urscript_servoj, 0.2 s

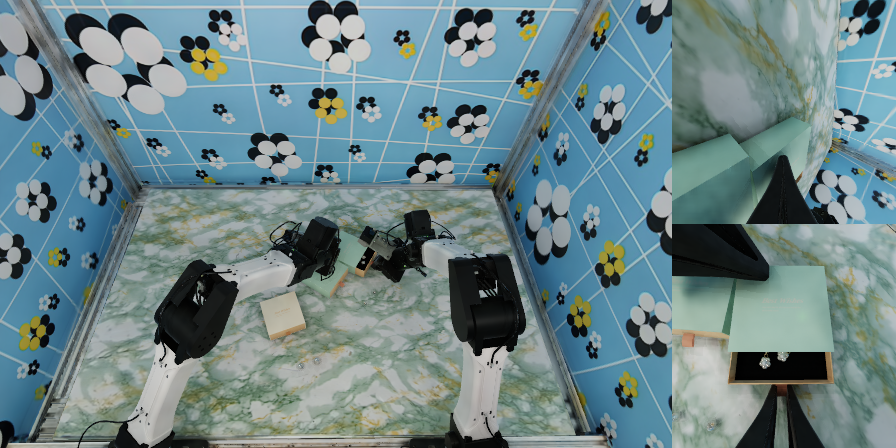R joints 8 120 76 -20 -30 -47, 449 -166 20, 30 54 -78, 87 -49 0, 10. L joints -38 132 94 -5 -9 -96, 485 -51 47, 65 -33 -68, 59 -34 73, 0. Camera -86 -48 905, 61 -1 -80, 0 -100 1
servoj([0.1314, 2.0983, 1.3181, -0.3439, -0.5205, -0.8214]) # right
rq_move(228) # right
servoj([-0.6705, 2.3020, 1.6394, -0.0822, -0.1513, -1.6721]) # left
rq_move(255) # left

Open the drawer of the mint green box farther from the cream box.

servoj([0.0981, 2.0588, 1.2728, -0.3805, -0.5217, -0.8607]) # right
rq_move(244) # right
servoj([-0.6681, 2.3093, 1.6489, -0.1123, -0.1424, -1.6655]) # left
